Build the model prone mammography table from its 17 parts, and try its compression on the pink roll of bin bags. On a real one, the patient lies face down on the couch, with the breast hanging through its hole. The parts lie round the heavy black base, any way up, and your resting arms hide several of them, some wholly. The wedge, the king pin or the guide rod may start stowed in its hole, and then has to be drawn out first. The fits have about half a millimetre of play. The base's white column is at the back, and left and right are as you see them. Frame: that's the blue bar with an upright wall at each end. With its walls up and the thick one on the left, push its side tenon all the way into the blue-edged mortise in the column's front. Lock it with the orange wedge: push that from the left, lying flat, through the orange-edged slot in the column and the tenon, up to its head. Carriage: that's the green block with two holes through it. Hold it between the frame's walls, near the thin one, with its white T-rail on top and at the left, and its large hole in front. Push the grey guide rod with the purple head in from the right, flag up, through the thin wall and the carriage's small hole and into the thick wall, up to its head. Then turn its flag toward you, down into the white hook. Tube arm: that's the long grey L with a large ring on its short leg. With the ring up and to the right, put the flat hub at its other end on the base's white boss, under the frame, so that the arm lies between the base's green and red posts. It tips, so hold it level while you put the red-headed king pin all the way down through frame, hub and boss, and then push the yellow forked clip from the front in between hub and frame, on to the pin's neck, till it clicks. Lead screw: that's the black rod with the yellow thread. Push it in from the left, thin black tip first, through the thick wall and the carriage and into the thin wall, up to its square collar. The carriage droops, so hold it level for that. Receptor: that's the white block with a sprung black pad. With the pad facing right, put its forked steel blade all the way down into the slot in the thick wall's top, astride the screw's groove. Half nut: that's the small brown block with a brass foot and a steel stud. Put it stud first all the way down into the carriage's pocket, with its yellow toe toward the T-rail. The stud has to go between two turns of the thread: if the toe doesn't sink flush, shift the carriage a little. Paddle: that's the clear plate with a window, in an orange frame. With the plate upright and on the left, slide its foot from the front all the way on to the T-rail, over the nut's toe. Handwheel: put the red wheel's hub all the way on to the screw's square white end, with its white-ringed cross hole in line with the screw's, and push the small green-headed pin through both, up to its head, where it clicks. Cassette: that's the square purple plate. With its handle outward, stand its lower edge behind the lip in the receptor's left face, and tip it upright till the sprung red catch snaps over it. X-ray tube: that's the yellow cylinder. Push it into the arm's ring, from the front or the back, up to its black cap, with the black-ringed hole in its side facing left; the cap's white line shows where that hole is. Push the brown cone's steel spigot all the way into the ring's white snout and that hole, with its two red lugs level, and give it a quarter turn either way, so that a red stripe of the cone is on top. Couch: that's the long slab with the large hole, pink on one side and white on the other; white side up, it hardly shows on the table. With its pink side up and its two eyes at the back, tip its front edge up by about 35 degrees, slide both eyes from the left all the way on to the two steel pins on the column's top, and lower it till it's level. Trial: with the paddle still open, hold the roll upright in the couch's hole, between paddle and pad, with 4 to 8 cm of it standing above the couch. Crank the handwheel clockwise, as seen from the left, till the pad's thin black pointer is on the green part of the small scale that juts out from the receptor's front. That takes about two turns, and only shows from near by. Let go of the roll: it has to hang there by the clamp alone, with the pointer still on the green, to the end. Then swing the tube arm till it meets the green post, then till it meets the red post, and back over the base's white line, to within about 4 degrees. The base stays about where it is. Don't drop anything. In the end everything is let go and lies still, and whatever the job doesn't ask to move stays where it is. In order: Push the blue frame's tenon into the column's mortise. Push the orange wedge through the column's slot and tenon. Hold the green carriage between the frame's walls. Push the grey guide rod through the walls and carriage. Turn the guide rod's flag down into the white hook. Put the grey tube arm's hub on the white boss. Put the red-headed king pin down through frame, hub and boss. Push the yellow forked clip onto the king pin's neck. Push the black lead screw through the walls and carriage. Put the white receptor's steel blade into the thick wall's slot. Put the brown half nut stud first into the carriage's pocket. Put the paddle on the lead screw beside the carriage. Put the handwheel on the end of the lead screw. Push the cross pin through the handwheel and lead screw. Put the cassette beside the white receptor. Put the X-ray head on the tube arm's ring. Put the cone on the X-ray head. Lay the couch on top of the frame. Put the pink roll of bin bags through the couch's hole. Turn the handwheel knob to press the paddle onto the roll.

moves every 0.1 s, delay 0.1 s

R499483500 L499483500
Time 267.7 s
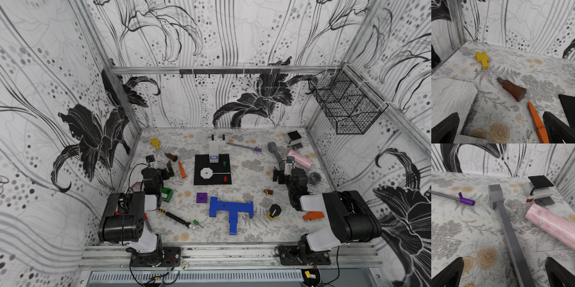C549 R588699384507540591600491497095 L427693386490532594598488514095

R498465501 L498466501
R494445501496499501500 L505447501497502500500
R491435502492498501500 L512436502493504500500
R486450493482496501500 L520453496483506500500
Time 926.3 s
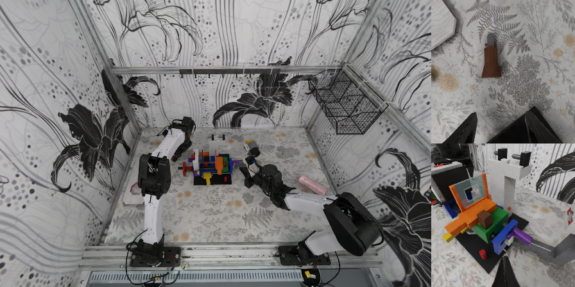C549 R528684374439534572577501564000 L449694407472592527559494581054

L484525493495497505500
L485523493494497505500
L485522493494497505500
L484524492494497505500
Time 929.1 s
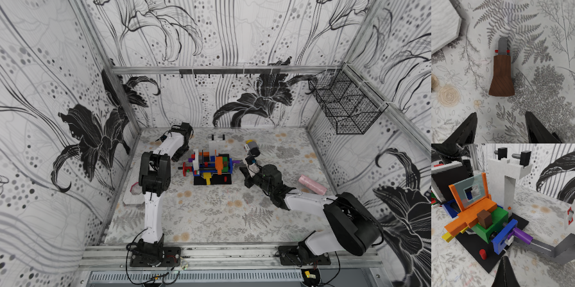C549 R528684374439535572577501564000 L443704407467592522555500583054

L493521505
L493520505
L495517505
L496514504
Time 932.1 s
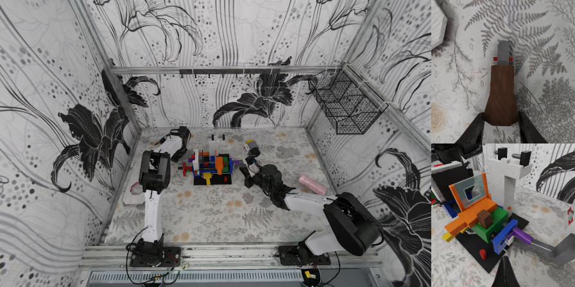C549 R528684374439535572577501564000 L440713409466591522556500583037

R493502487489507517500 L504466503500501500490
R494501486489507518500 L508452505501502500490
R496497489490508518500 L510443505503503501490
R496494490491508518500 L517439508504505501490
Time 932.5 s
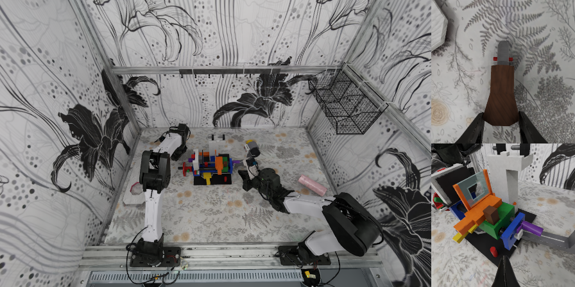C549 R526686371439535571578516560000 L440709410469593521556500583037

R496493490492508518500 L523442507503508501490
R496492490492508519500 L529443507502510501490
R498491493495506515500 L523458502501508502490
R499490493495506515500 L525463497500509502490
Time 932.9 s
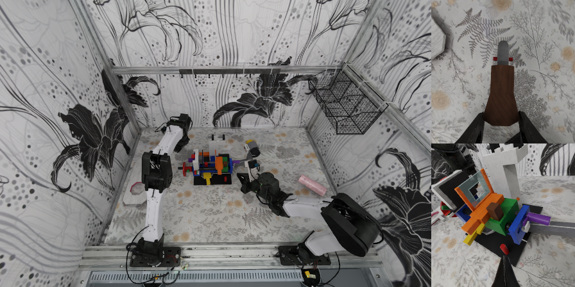C549 R525687367438533571579533553000 L447695415472592526561496579037

R499489492494506516500 L527464494500510502490
R497490489493507517500 L533457499502512501490
R498489492495505514500 L524460499503509501490
R499490492495506515500 L527460492503511501490
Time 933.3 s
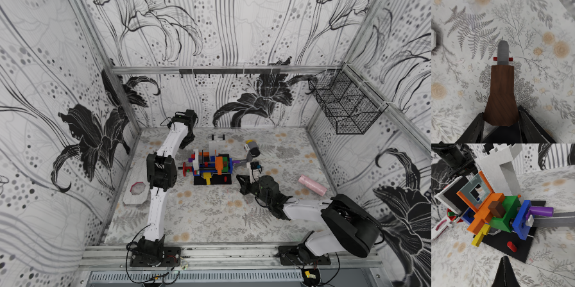C549 R524687365438532572577543547000 L453691415475593526568497574037

R500490492494506516500 L529461485501513501490
R499491489493506518500 L533457483502515501490
R498489488492506519514 L534450482505517501490
R499489488492507520508 L535451477504518501490
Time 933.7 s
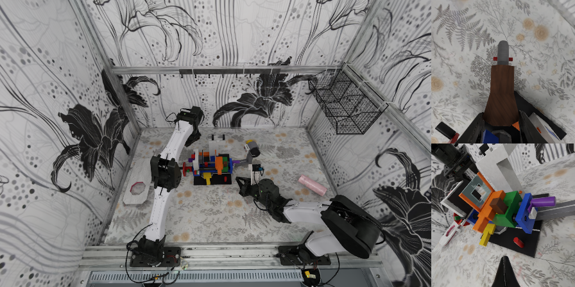C549 R523688362438530572573557539001 L464684414480593529577497563037

R499488489492507519505 L531450475505518501490
R500489490491507520509 L527440473507518500490
R501489490491507521512 L526433470510519499490
R502490490492507519507 L522433472511517499490
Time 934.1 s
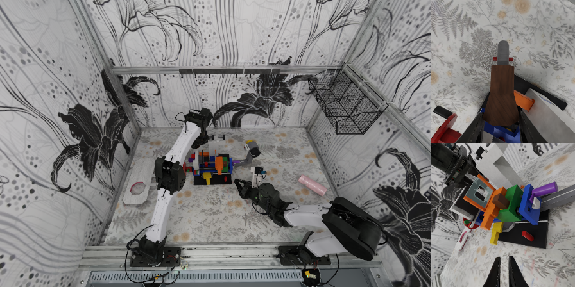C549 R523687359437527573564571529015 L475681407485595528588500547037

R501491489491506520513 L521436469511518499490
R501489489491506521512 L521439469511519499490
R502489490492506519506 L518447471510517499490
R502489489491506520512 L518447468511518498490
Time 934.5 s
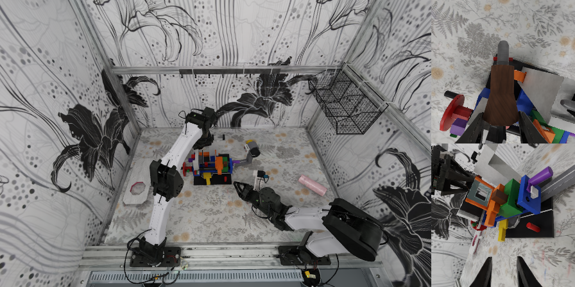C549 R522688356437525573554582518030 L480672398490594531595500531037

R502489489491506521512 L517449463511520498490
R502491491492506519507 L514451466510517498490
R503492490491506520500 L514451460510519498490
R503491490490506521500 L516455446507522498490
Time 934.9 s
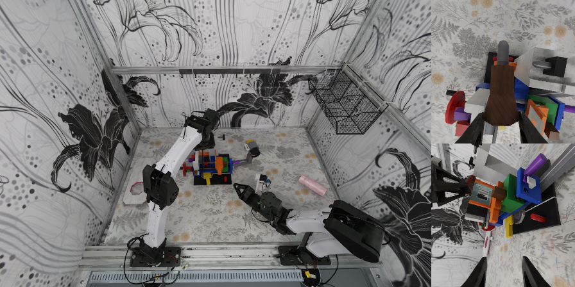C549 R522687352436522574541591508042 L484667392495593538599499515037

R503492491491505519500 L512458451507519498490
R503491492490505520500 L508457459511518497490
R503490492490505521500 L507460463512519497490
R503491492491504519500 L504466467511516497490
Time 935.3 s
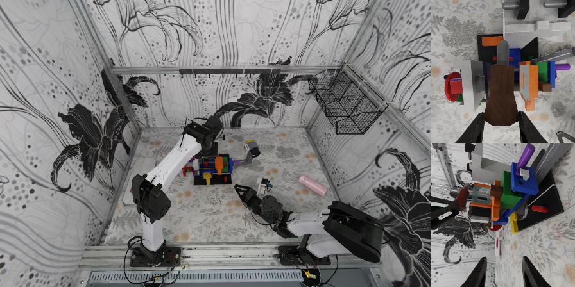C549 R522687350436520574526596497042 L488664376501594535600500495037

R501491493491504520500 L506466465512518496490
R500491494490505521500 L506468463513520496490
R499492495491504518500 L504471468513517496490
R493498506492504514500 L505473467513518495490
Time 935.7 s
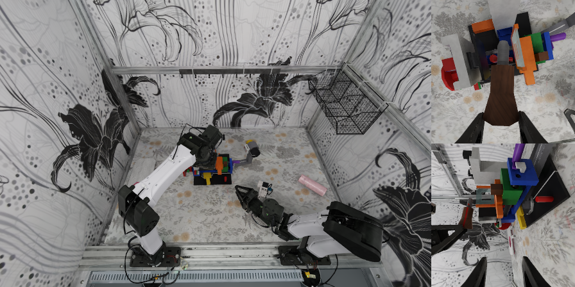C549 R522686348435516575511599489042 L488664366506593535598502480037

R487502518494503511500 L505477467513520494490
R486501519496503508500 L504479472512517495490
R490491513499502508500 L506483472512518494490
R496485505501500508500 L509488472512520493490
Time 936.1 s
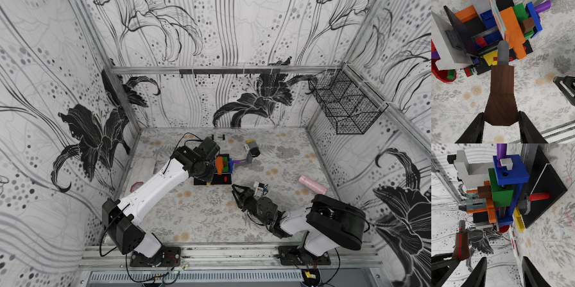C549 R518689351436517575503598480042 L488666353513593535592503460037

R499489502501500506500 L507489477510517494490
R499491501501500504500 L514493484508516493490
R499493501501500503500 L522498491507516491490
R499494501501500503500 L522502492506515492490
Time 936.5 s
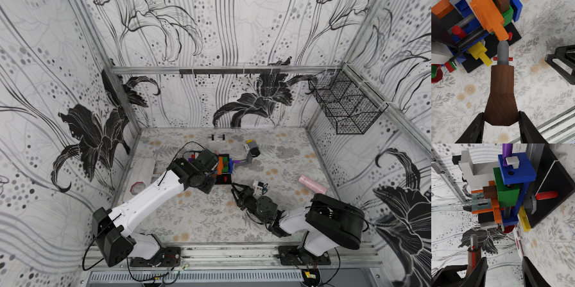C549 R518688352436515575500598481042 L489672345518593533583503445037

R499494501 L526502501503512491490
R500495501 L530497512503508490490
R500497501 L531499518502505490490
L528499518501503492490
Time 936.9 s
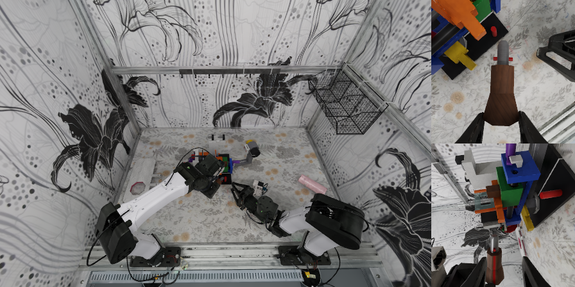C549 R518687352436513575498598481042 L494681344523594525577498436037

L521488514504502491490
L519483513505501491490
L518479514506501491490
L517482514505500492490
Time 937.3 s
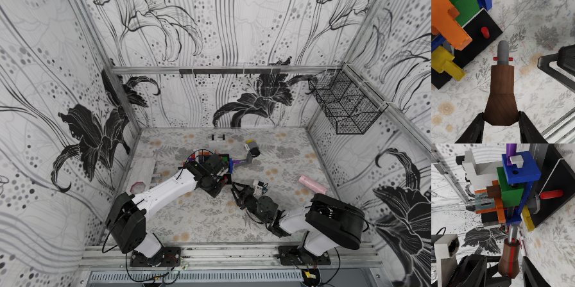C549 R518686352436513575498598481042 L498687347524595520576494435037

L517482514505500492490
L516480513506501492490
L516478513506501492490
L516478513506501492490
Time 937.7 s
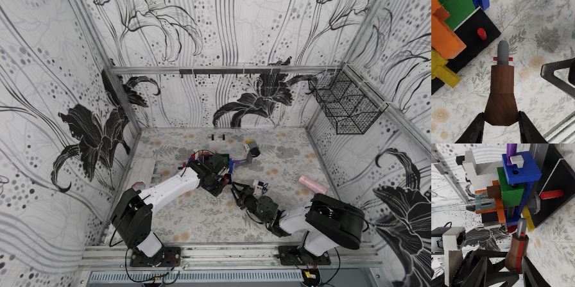C549 R517686352436513575497598481042 L500690348525595517576492436037

L517479513506500493490
L515477512506500493490
L513475510507500493490
L512473509507500493490
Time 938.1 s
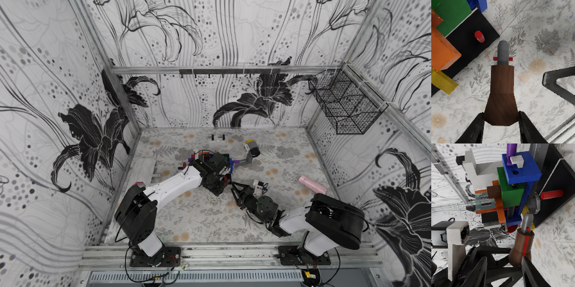C549 R518686352436513575497598481042 L501692349526595515576490436037

L511473509507500493490
L511473509507500493490
L510473509508500493490
L509476507507500494490
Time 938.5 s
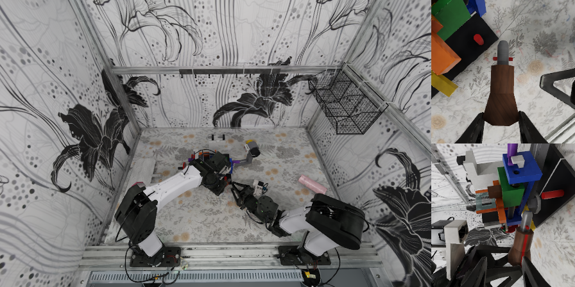C549 R518686352436512575497598481042 L503690350527595516575489435037

L505481504505500496490
L503485502504500497490
L501491500503500498490
L500497499
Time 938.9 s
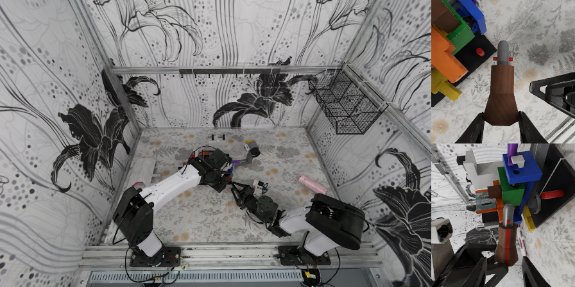C549 R518686352436512575497598481042 L504685352532593521575489435037

hold
L499504499
L498504499
L498504499
L498504499
L499504499
L499504499
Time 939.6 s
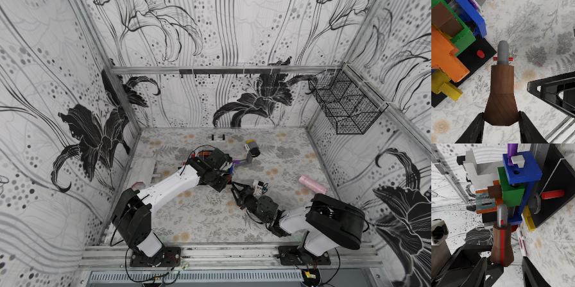C549 R518686352436512575497598481042 L505684352533592522575489434037

L499503499
L499502499
hold
hold
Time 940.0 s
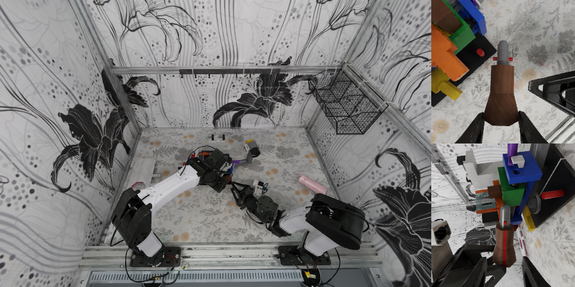C549 R518686352436512575497598481042 L504685351532592521575489435037

hold
R494502507
R490503512
R488505514
R489508511
R491508509500499498500
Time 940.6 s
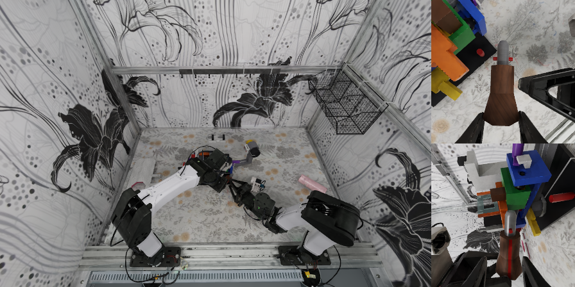C549 R515685356436512576496598482042 L504685351532592521575489435037

R492507508
R493507507
R494506506
R494506506
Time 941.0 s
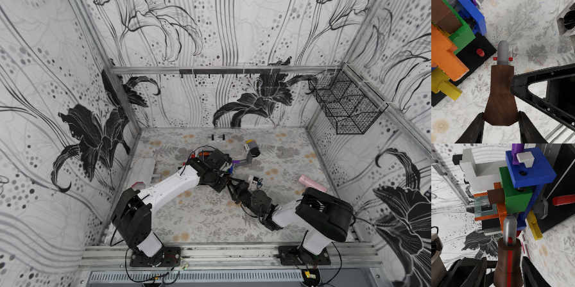C549 R513686358436512576497598482042 L504685351532592521575489435037

R494507506
R494507505
R496507503
R498506501
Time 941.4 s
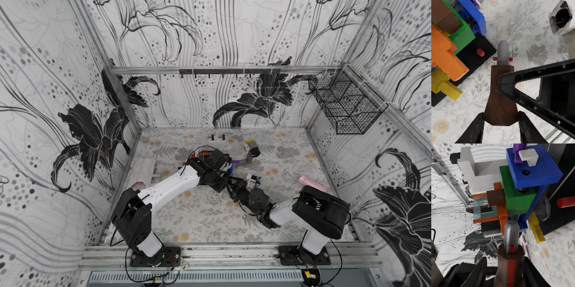C549 R511686360436512576496598482042 L504685352532592521575489435037

R499507500500500498460
R499507500500500498460
R499502500501500500475
R499502500501500500475
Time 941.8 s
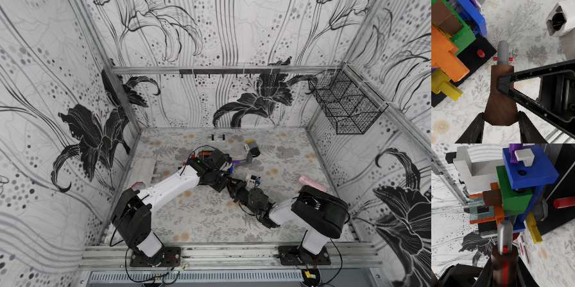C549 R511687360436513576498598481026 L504685352532592522575489435037

R499502500501500500475
hold
hold
hold
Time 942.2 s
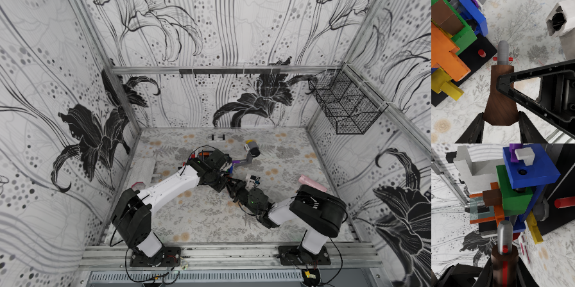C549 R510687360436512576497598482026 L504685352532592523575490435037

hold
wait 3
L501501499499500500519
L501501499499500500519
L500501499499500500517
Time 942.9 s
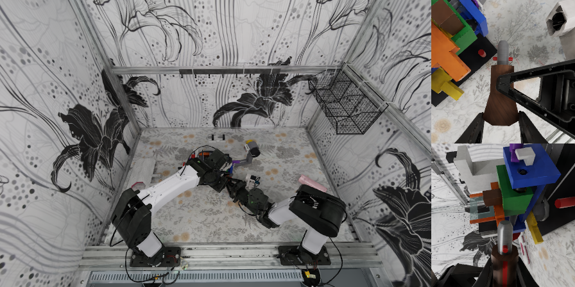C549 R510687361436512576497598482026 L504685352532592523575490435038

hold
L501500502
L501500502
R500499500 L498491501
R499498499499500502490 L495483499502500500500
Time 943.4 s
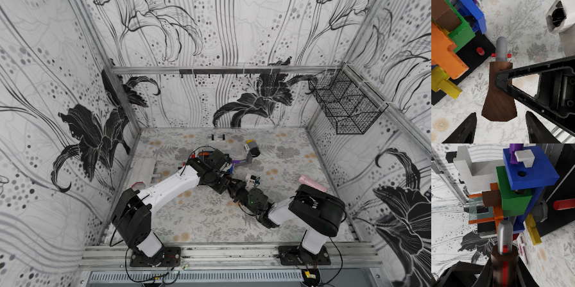C549 R510688361436513576499598483026 L504685351531593521575489435055

R499498499 L493475497
R499498500 L491470496
R499498500 L490461500504500497500
R500498500 L491455505505501495500
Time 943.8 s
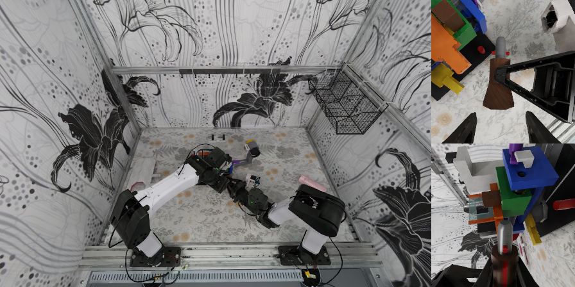C549 R511688361436513576498598482026 L503680350531593521575489435055

R499498500 L496459519509502491500
L502466529511504488500
R499498500 L504477527510505489500
L508475533514506487500
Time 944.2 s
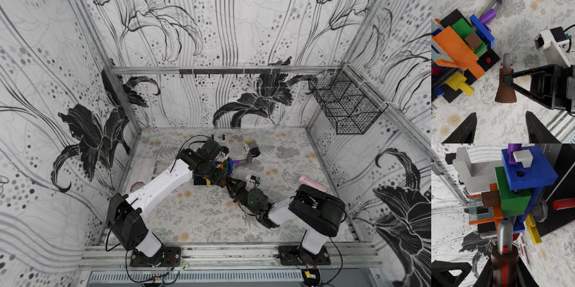C549 R511688361436513576497598482026 L502671356538589526575487435055

L512473539517507486500
R499498500 L511475536516506487500
L510474540517506488500
L510474543518507488500
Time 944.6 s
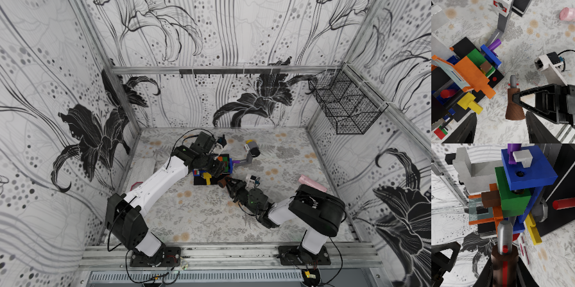C549 R511688361436513576497598481026 L503666365548581534571487431055

R499498500 L509477538516506490500
L506474540519506489500
L505469541521507489500
L504472536519506490500
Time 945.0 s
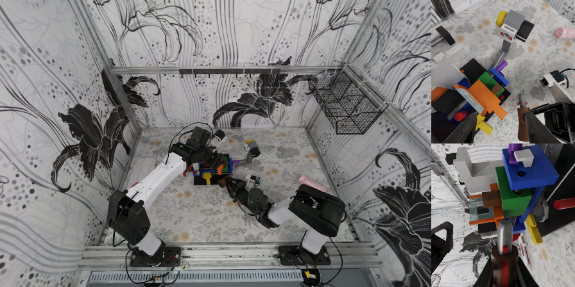C549 R510688361436512576497598482026 L504663374555573540568488428055

L502473536520506492500
L501471536521507492500
R503488510503505500490 L501474529518505493500
R505476519506510500490 L501479520514504495500
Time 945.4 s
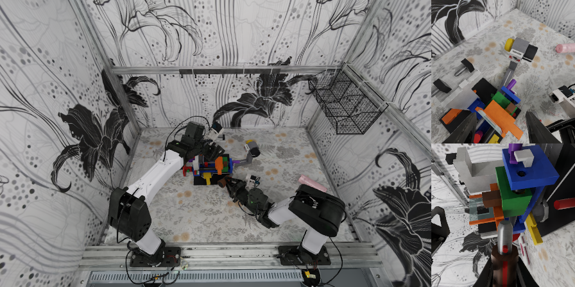C549 R510687361436512576497598482026 L502657385562561549565494424055

R506477518506510500490 L504484510510504497500
R510474523506513499490 L504488507507503498500
R515477528506516497490 L503490506506502499500
R513483525504514497490 L502491506506502499500
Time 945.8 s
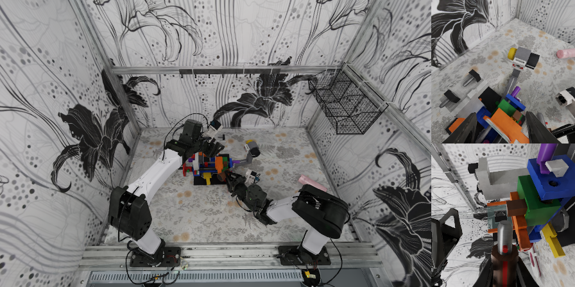C549 R510680366443506582493599488026 L503654387565557551563497422055

R517485531504516496490 L501492506505501499500
R519489536503518495490 L501494505503501499500
R516493530503515495490 L500496503
R517500533502517494490 L500498502
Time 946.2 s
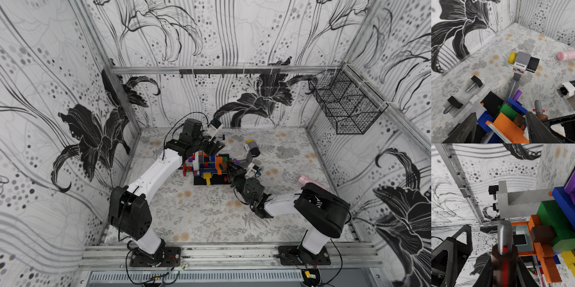C549 R513673374455502589491599493026 L503652388566554552562500422055

R519512536500518492490
R516514532499515492490
R517515531499514493490
R516515527499513493490
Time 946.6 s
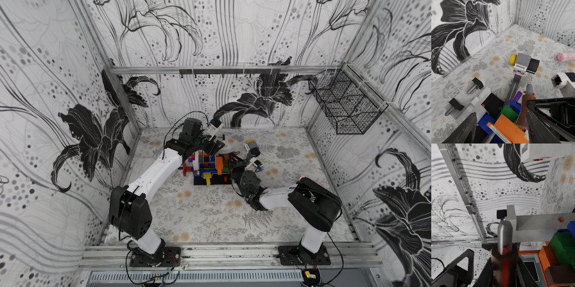C549 R517671385471499596492600498026 L503652389566553552562500421055

R515517528499512494490
R514516524499511494490
R510516518499507495490
R507516513499504496490
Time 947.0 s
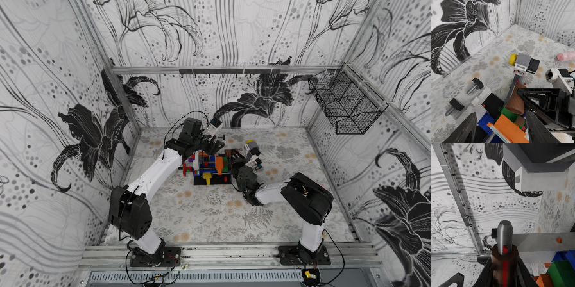C549 R520674392482500598494600499026 L503652389566553552562500421055

R505516510499503497490 L499501499
R504515509500502497490 L499502499
R503514508500502497490 L499502499
R504513508
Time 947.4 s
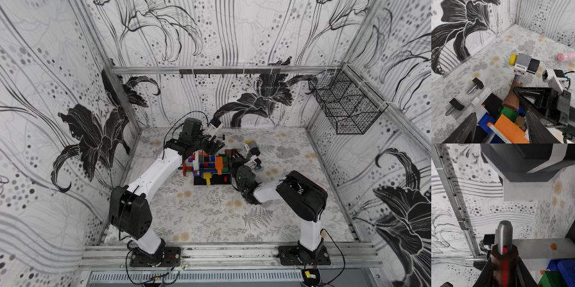C549 R521677395484501599496600498026 L503652389566553552562500421055

R504512508 L500501499
R504510508
R504508506
R504507505
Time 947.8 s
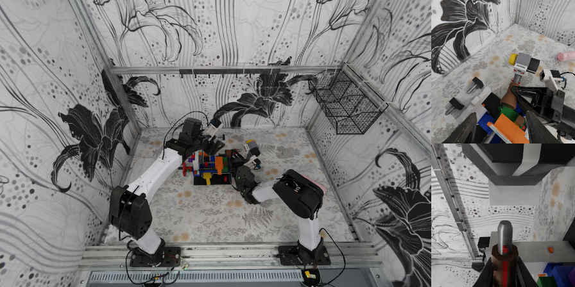C549 R521679396485501599496600498026 L503652389566554552562500421055

R503506504
R503507504
R503508503
R503508503
